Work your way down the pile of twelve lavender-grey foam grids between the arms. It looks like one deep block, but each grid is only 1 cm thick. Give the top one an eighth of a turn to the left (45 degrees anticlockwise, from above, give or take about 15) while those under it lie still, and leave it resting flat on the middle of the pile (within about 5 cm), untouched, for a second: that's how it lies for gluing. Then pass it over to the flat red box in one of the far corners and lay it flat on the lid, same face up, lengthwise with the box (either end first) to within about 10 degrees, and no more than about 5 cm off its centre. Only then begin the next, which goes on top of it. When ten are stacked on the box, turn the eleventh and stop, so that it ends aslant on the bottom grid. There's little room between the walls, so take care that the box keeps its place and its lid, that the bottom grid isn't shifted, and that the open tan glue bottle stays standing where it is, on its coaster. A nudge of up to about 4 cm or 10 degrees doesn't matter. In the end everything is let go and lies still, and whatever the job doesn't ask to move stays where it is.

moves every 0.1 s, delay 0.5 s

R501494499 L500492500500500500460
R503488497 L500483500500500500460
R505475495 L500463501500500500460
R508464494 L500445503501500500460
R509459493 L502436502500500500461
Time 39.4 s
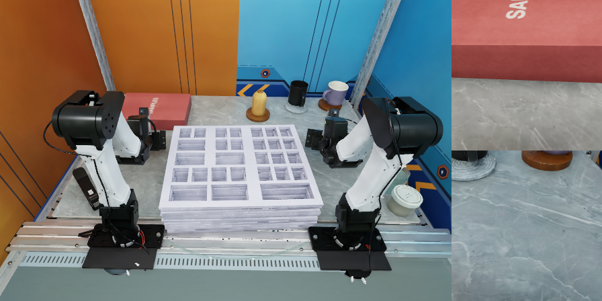C541 R595652442523538589597496477093 L430657445488543589599508510093

R509461493 L503441497496500500480
R508465492497499500500 L511463489489500500500
R508469491496498500500 L519479484485500499500
R507468490496498500500 L529498478483500499500
R507467490496498499500 L531506475482498498500
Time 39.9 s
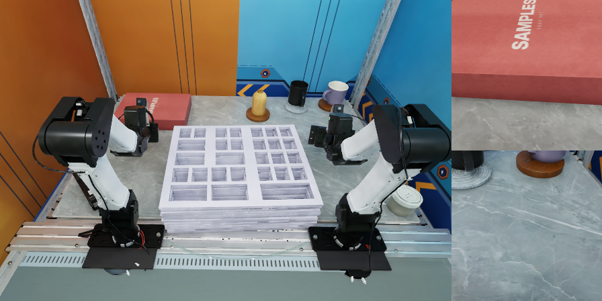C541 R596647440524538589597496476093 L430647445488541591599508510027

R506466490496498499500 L531509473483497498500
R506464490497498499500 L530504474485496498500
R506465489497498500500 L528501475487495498500
R506464488497498500500 L528499476488494499500
R505469490 L527499477488494499500
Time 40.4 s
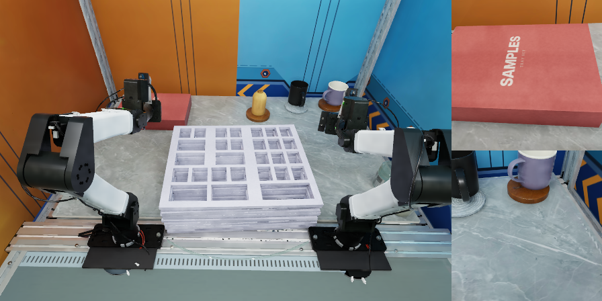C541 R601629437525536590597497474093 L439627444492545589600507506003

R503474491 L528502477487494499500
R501485494 L527503477486494499500
R500491496 L527503476486494500500
R499493498 L527502476487494500500
R499490499 L527502476487494500500
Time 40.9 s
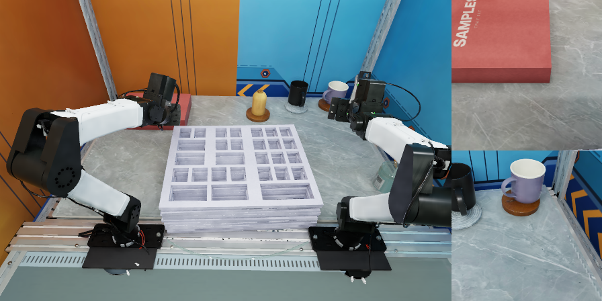C541 R604616434525537590597496474093 L454628435496558581600505502003

R500488499503499499500 L526502476487494500500
R500487500503499499500 L526502477488494501500
R500488500503500499500 L526502476488494501500
R500490500 L527502476488495501500
R500496500 L527501476487495501500
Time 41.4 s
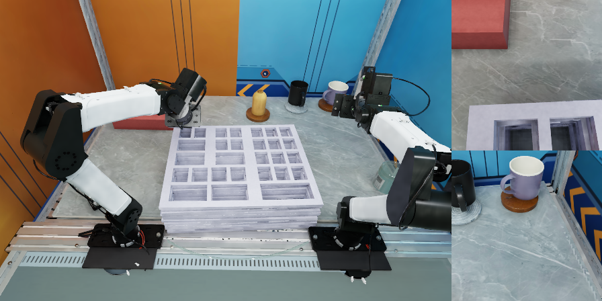C541 R605613432524541588597496476093 L470628427499570571600502500003

L528501475487496501500
L529502474487496501500
L528504473488496501500
L528504474490496502500
L528503474492497503500
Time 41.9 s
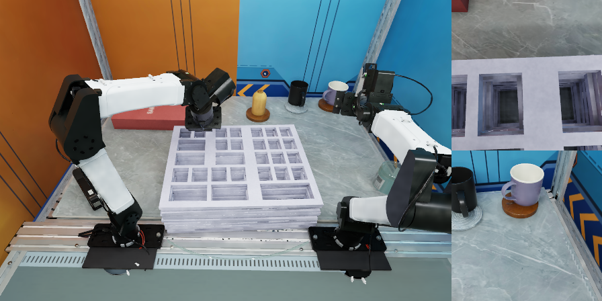C541 R605610432524539589597496476093 L488628418500581559600499501003

L529502475494497503500
L526502477496497503500
L515502484497496504500
L510502487498496504500
L508501489499496505500
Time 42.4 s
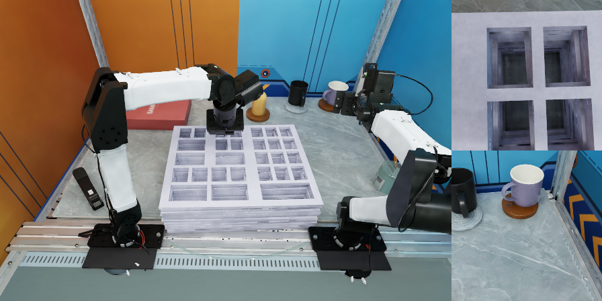C541 R605609432524538589597496476093 L504628410502587549600497501003

L509501489499497504500
L508501490500498505500
L501502494500498505500
L499502496500497505500
L498503496501498505500
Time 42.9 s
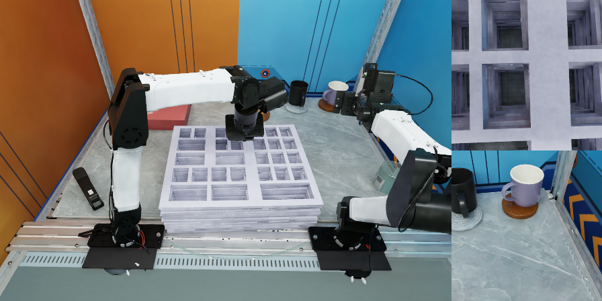C541 R605609432524538589597496476093 L516628404503589546600495502003

L499504496501498505500
L500505496501499505500
L498504498501498505500
L496504500501498505500
L495505500501498505500
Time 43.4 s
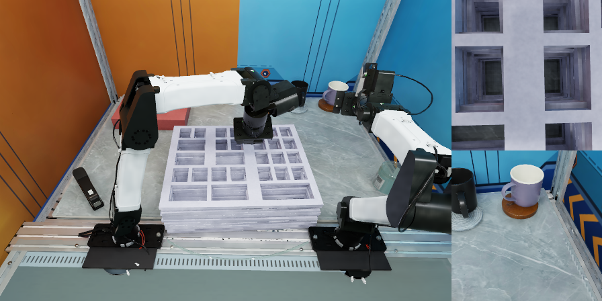C541 R605609432524538589597496476093 L521628401503589545600495503003

L494504501502499505500
L494504501502499505500
L494504501502499505500
L494504500501499505500
L494504500501499505500
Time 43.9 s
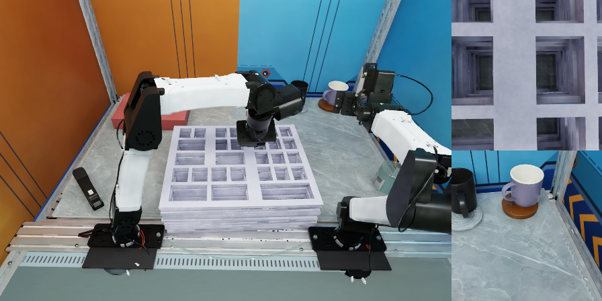C541 R605609432524538589597496476093 L523630399503590544600495503003

L494504500501499505500
L494503501501499505500
L494502500501499504500
L496500500
L498498500
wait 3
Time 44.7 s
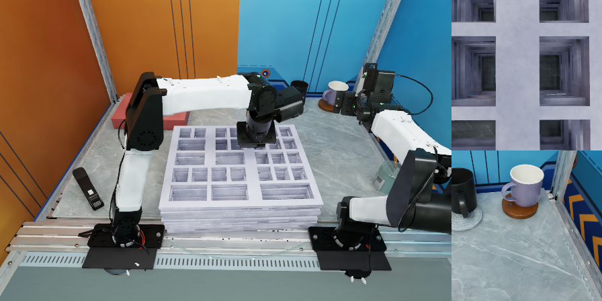C541 R605609432524538589597496476093 L522631399500589545600498504003

hold
hold
hold
hold
hold
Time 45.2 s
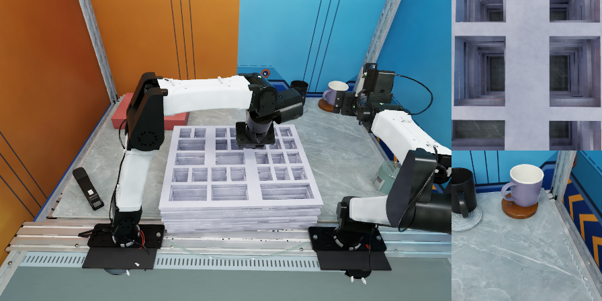C541 R605610432524538589597496476093 L521631399498589546600500505003

L500503498
L500505496499501500500
L499507494
L499509492498501500500
L498510491
L498509491497500499500
L499509493497500498500
L499510495498500498500
L500507496498500498500
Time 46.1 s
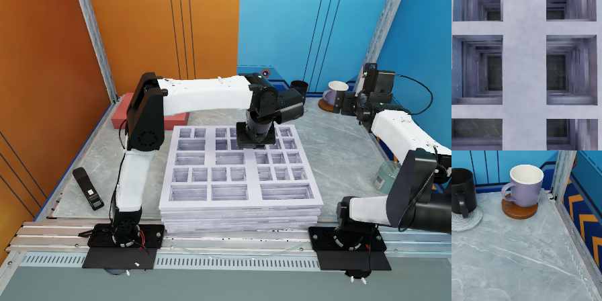C541 R605609432524538589597496476093 L521631399498589546600500504003

L500507496498500497500
L501507496498501497500
L500507496498501497500
L500504496498500497500
L501503497499500497500
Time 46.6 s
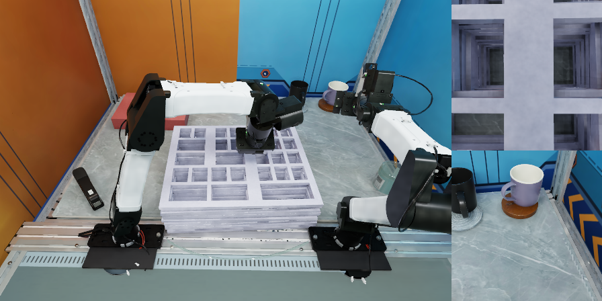C541 R605610432524538589597496476093 L521635397497589545600502504003

L500502497499500497500
L499503496
L499504496
L499503496
L499503496
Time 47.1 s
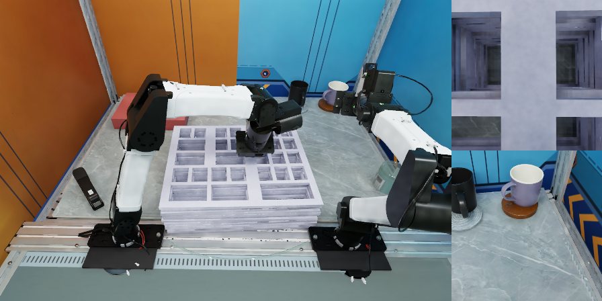C541 R605610432524538589597496476093 L521638397497590544600502504003

L499502496
L499502496
L499502496
L499503496
L499504496
